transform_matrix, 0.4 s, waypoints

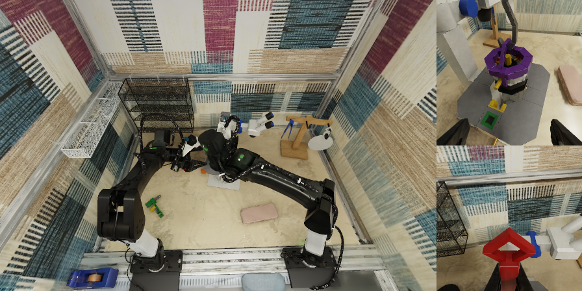R 379 21 380, 97 -16 -19, -17 -98 -5, 14. L 361 122 235, 20 -90 -38, -98 -20 -4, 80. Camera -112 56 884, 63 -1 -77, -3 -100 -1
right matrix: 0.179 -0.172 0.969 0.379 -0.078 -0.984 -0.161 0.021 0.981 -0.047 -0.189 0.380; gripper: 0.014
left matrix: 0.043 -0.978 0.203 0.361 -0.378 -0.204 -0.903 0.122 0.925 -0.038 -0.378 0.235; gripper: 0.080

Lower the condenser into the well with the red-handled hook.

right matrix: 0.192 -0.220 0.957 0.385 -0.049 -0.976 -0.214 0.017 0.980 -0.006 -0.198 0.364; gripper: 0.000
left matrix: 0.048 -0.993 0.106 0.372 -0.470 -0.116 -0.875 0.133 0.881 -0.008 -0.473 0.229
